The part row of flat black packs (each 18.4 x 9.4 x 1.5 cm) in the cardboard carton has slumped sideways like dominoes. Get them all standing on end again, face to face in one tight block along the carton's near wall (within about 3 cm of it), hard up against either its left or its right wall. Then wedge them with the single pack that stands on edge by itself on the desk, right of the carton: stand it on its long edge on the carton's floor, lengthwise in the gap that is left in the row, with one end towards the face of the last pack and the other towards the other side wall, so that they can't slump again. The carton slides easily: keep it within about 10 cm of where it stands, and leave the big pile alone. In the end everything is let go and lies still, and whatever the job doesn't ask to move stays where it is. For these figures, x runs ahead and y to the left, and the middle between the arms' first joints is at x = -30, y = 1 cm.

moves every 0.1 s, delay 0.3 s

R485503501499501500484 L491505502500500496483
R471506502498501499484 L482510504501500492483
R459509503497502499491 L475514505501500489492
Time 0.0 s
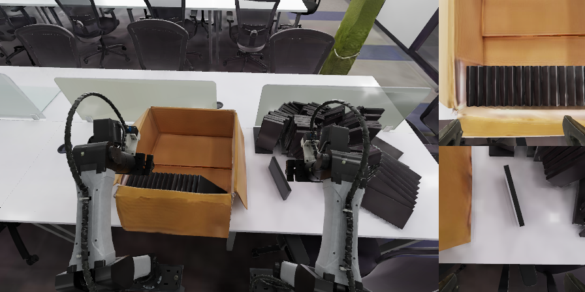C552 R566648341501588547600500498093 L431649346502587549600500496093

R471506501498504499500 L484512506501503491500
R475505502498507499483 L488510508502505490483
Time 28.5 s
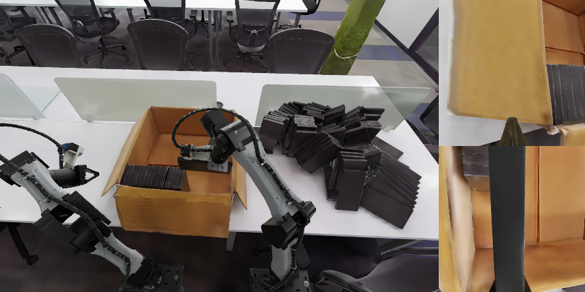C552 R490652350470592524507477597015 L386670350539573556590457494000

R503506502497500500490
R505510503494500500490
R507518504491500501490
R507524504488499500490
R509530504486499500490
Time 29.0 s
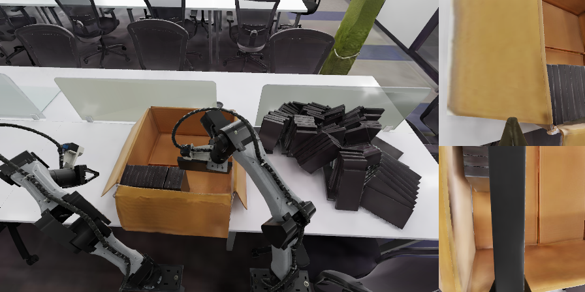C552 R490652349469592523507478597015 L386670350539573556590457494000

R508535502484499500490
R506541499485498498490
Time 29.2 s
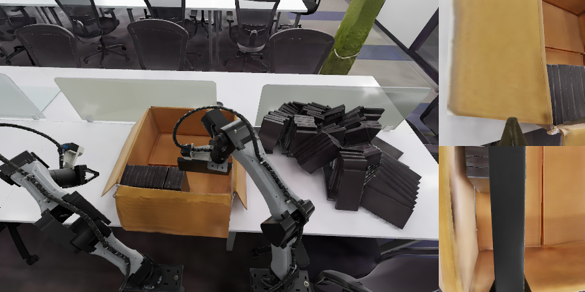C552 R491654350468593519508483598015 L386670350539573556590457494000

R503542499487498496490
R498545499491498494490
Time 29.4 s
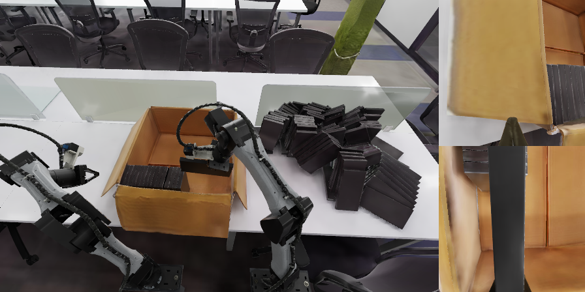C552 R492659351468594513508489599015 L386670350539573556590457494000

R495547502495499493490
R496538501497499495490
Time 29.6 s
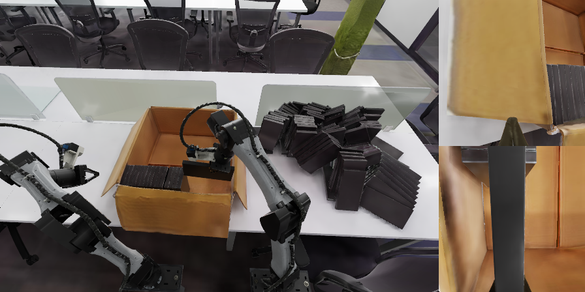C552 R493665351470595506509497600015 L386670350539573556590457494000

R496538503500499495490
R498541505501500496490
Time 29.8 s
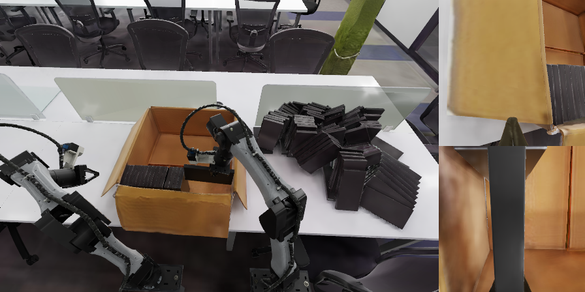C552 R493671350472596501508501600015 L386670350539573556590457494000

R501536504501501496490
R501535504502501497490
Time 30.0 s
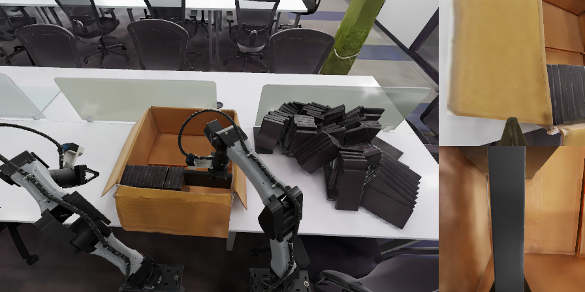C552 R491677350474596499507503600015 L386670350539573556590457494000

R500533506504501499490
R502531504503500499490
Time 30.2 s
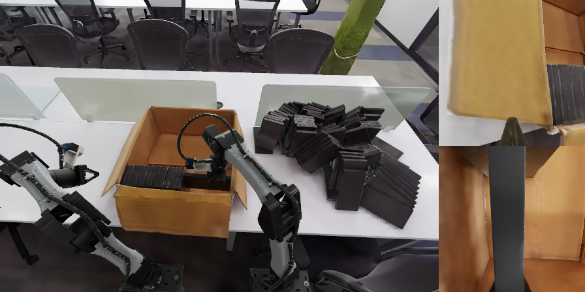C552 R491684350476597498507504600015 L386670350539573556590457494000

R501526504504500500490
R500520505504500500490
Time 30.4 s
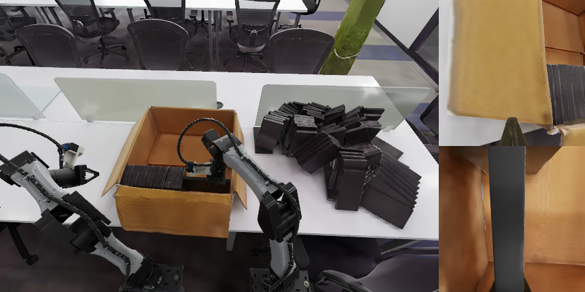C552 R491690350477597498508504600015 L386670350539573556590457494000

R501518504504500500490
R502515503503500500490
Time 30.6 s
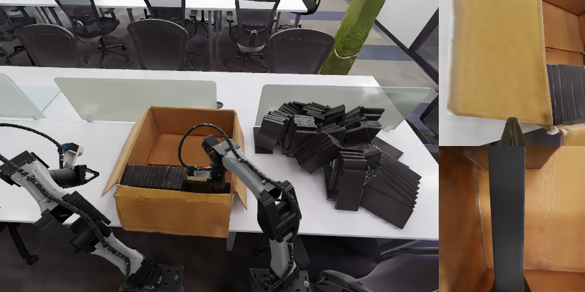C552 R491695350477597498508504600015 L386670350539573556590457494000

R502514502
R502510501
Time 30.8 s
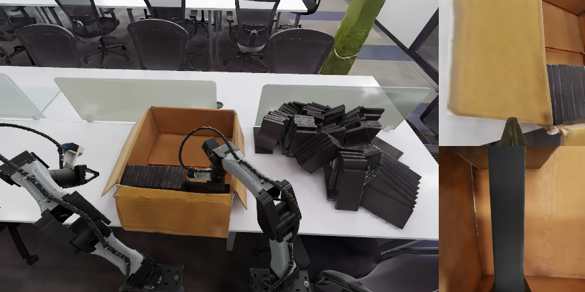C552 R491698351477597498508503600015 L386670350539573556590457494000

R503509500
R503510500
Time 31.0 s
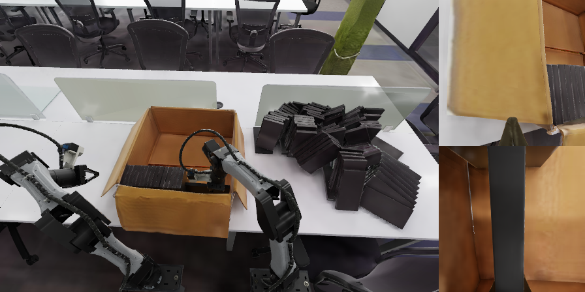C552 R491701351477597499508503600015 L386670350539573556590457494000

R503511499
R503511499
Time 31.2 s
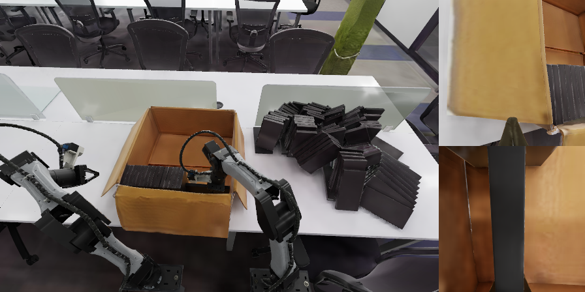C552 R491702351477597499508502600015 L386670350539573556590457494000

R503510499
R503508499
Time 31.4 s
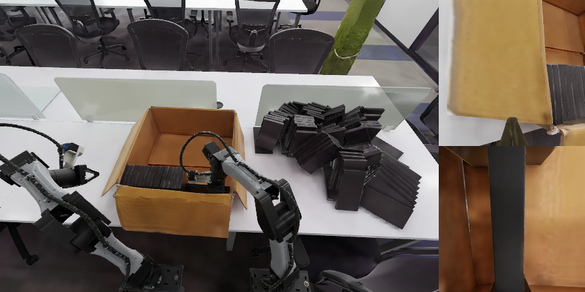C552 R491703351477597500508502600015 L386670350539573556590457494000

R503506498
R503505498
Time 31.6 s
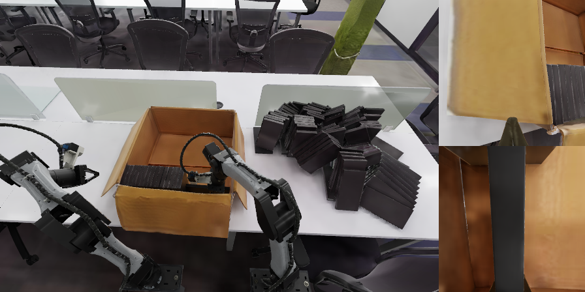C552 R491704351476597500508502600015 L386670350539573556590457494000

R503504498
R503504498
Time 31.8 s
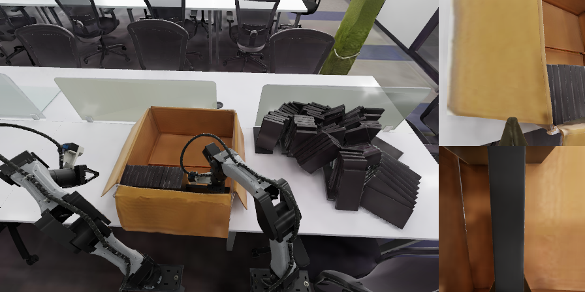C552 R491704351476597500508501600015 L386670350539573556590457494000

R503504498
R503503498
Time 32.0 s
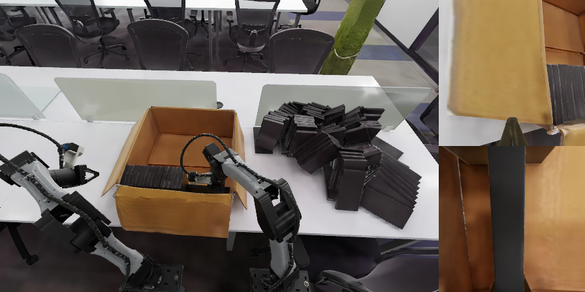C552 R491705351476597500508501600015 L386670350539573556590457494000

R502502498
R502500499
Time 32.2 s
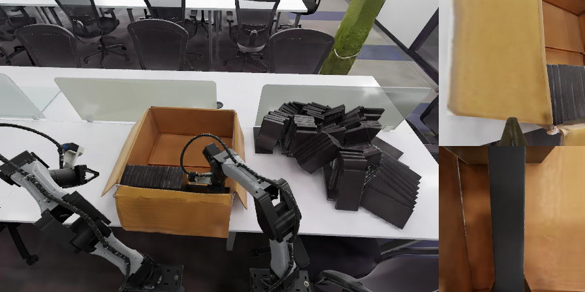C552 R491705351476597501508501600015 L386670350539573556590457494000

hold
hold
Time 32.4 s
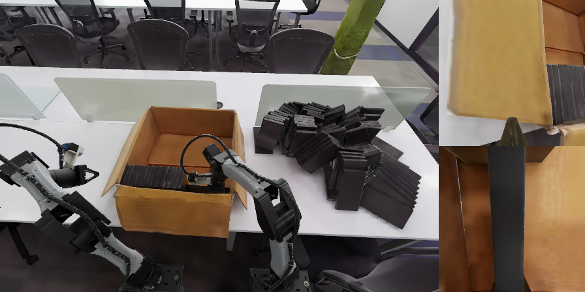C552 R491706351476597501508501600015 L386670350539573556590457494000

hold
hold
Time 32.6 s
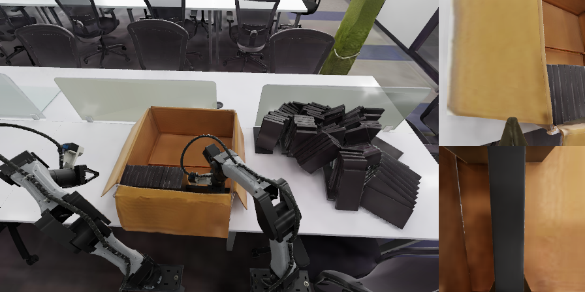C552 R491706351477597501508501600015 L386670350539573556590457494000

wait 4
R501502499
R501505500
R501507500
R500509501
R498509503
R499510503
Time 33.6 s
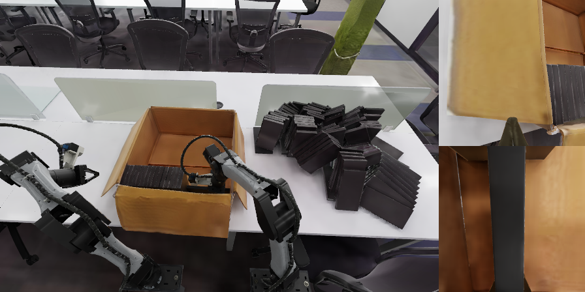C552 R492707350477597500508502600015 L386670350539573556590457494000

R500500500
hold
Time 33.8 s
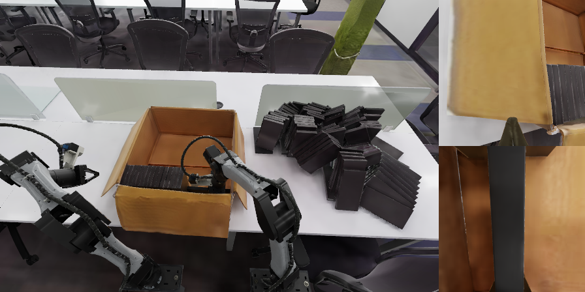C552 R492707350477597500508502600015 L386670350539573556590457494000

hold
hold
